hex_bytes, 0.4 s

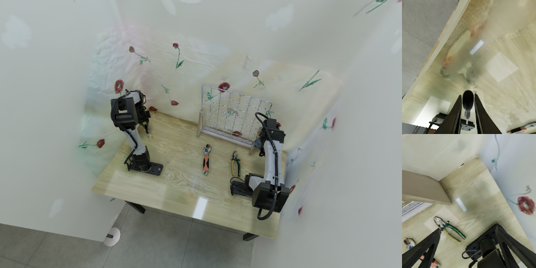R 343 815 466, 28 94 21, 59 1 -81, 91. L -374 924 738, 2 100 -6, 92 1 38, 19. Camera 989, 0 81 58, 100 0 0

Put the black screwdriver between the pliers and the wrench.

80080080080080080000080280081C7FE7F47FCFFF
